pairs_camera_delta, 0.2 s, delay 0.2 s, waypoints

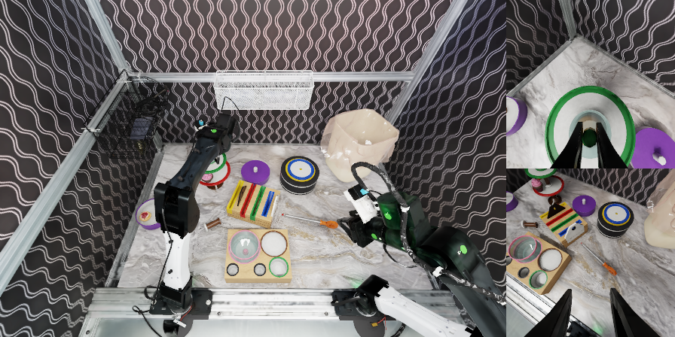R 266 141 639, -35 -4 93, 86 -40 31, 44. L -183 -71 908, -44 4 90, 77 -49 41, 16. Camera 870, -1 -63 -77

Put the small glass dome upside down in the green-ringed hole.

R: position x=+0 y=-1 z=+0 rotation rx=-0.1 ry=+0.0 rz=+0.0 grip=+1 | L: position x=-1 y=-20 z=-23 rotation rx=+1.0 ry=+0.3 rz=-0.2 grip=-16
